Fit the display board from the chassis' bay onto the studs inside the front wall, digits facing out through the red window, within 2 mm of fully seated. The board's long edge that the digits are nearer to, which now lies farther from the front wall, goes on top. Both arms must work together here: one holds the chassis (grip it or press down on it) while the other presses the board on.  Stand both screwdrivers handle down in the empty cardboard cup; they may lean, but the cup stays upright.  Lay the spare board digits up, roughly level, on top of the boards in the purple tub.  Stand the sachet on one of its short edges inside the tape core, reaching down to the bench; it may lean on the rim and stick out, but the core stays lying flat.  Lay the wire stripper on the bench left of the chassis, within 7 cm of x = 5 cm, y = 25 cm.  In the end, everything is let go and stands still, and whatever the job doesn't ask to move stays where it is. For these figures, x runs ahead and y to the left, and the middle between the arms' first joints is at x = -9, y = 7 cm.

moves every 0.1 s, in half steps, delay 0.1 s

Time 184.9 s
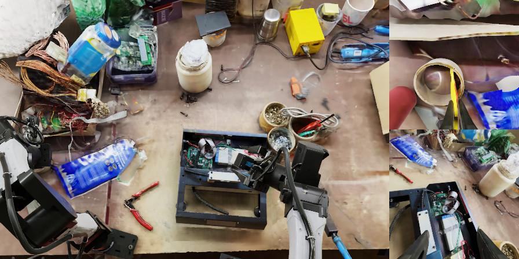C568 R530704311433552553541467585058 L387741321490598517599508512004

L506502498
L506502498
L506502498
L506502498
L506502498
L506502498
L506502498
L504502499
L504502499
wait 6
L502498499
L502496501
L502496501
L502496501
L501494502500500500514
L501496502500500500505
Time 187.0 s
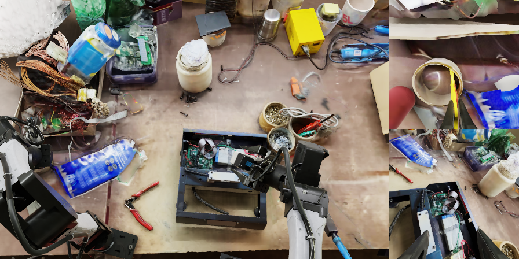C568 R530704311433552553541467585058 L389741321492598517599506511011

L497494503
L491492505
L491492505
L490492503
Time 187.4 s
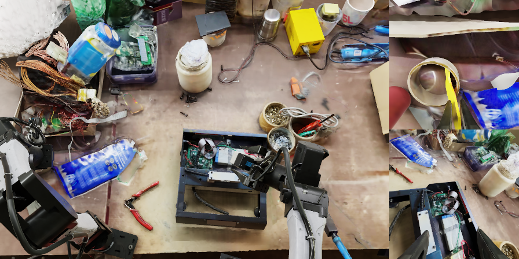C568 R530704311433552553541467585058 L389742321492598517599506511008

L490492503
L490492503501498504522
L488492503501498504522
L488490503501500504511
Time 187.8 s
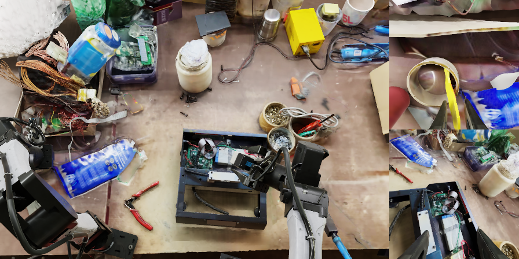C568 R530704311433552553541467585058 L390742321493598517599505511029

L488490503
L488490503
L486490504500498506500
L486490504500498506500
L486490504500498506500
L486490504500500506500
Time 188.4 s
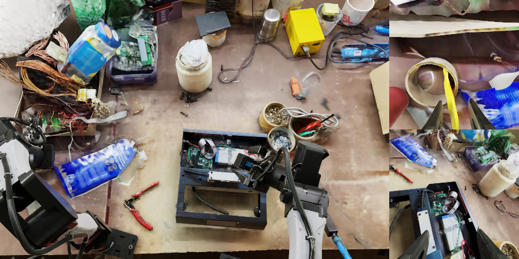C568 R530704311433552553541467585058 L390742321494598517599505511030

L485490504500500506500
L485490504500500506500
L485490504500500506500
L485490504500500506500
L485490504500500506500
L485490504500500506500
L485490506502500506500
L487490506
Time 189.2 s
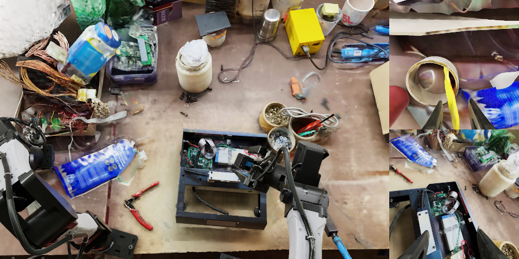C568 R530704311433552553541467585058 L389741320492598516599506511030

L491494505
L493494506
L493494506
L493494506
L493494506
L493494506
L493494506
L495494505
L497496505
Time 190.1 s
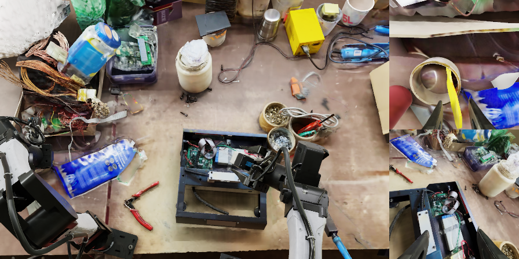C568 R530704311433552553541467585058 L389741321492598517599507511030

L497498503
L497498503
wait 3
L499480498
L502462493
L506446490
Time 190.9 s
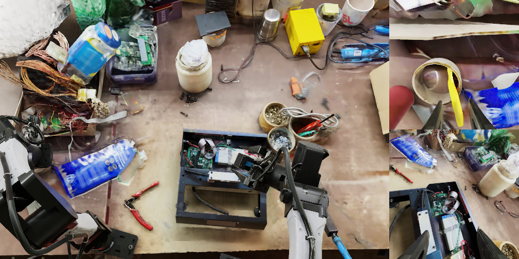C568 R530704311433552553541467585058 L389739321492598516599506511030

L505438488
L513434480505498505500
L522434467
L533434454
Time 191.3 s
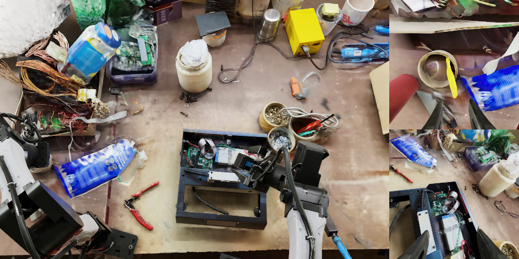C568 R530704311433552553541467585058 L392729317492598516599506510030

L536434449
L524456465
L508476483
L500496494
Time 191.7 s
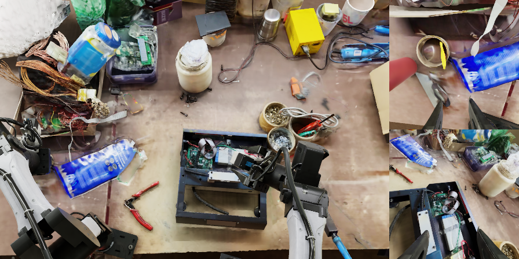C568 R530704311433552553541467585058 L396721312490598518599508511030

L500500494
L500500494
L500500494
L500500494
L500500494
L500500494
hold
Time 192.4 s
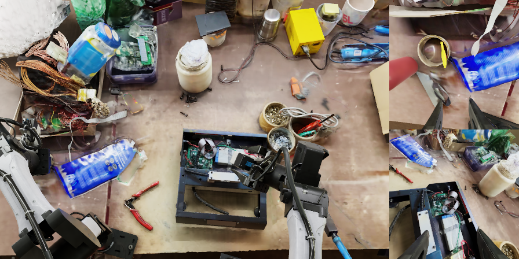C568 R530704311433552553541467585058 L396721311490598518599508511030

hold
hold
hold
hold
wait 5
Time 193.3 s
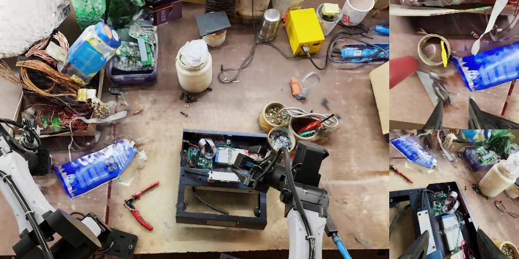C568 R530704311433552553541467585058 L396721311490598518599508512030

hold
hold
hold
hold
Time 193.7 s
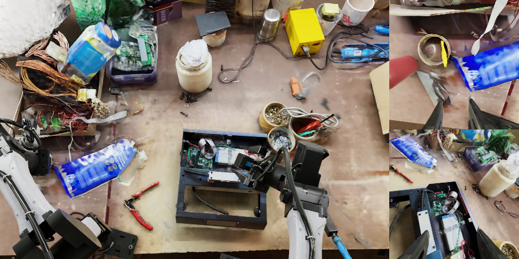C568 R530704311433552553541467585058 L396721311490598518599508512030

done
